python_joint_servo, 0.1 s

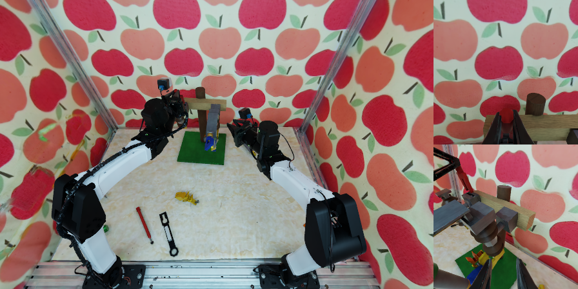R joints 15 92 64 23 -21 -7, 468 -118 300, 81 58 -8, 59 -80 9, 29. L joints -26 107 92 20 -20 2, 541 103 393, 99 -10 10, -10 -99 0, 14. Camera -59 -56 798, 65 0 -76, 0 -100 0
right.servo_j([0.263, 1.607, 1.117, 0.395, -0.372, -0.119])
right.gripper.move(0.029)
left.servo_j([-0.459, 1.872, 1.612, 0.352, -0.351, 0.028])
left.gripper.move(0.014)

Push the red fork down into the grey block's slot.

right.gripper.move(0.028)
left.servo_j([-0.462, 1.877, 1.604, 0.359, -0.376, 0.022])
left.gripper.move(0.000)
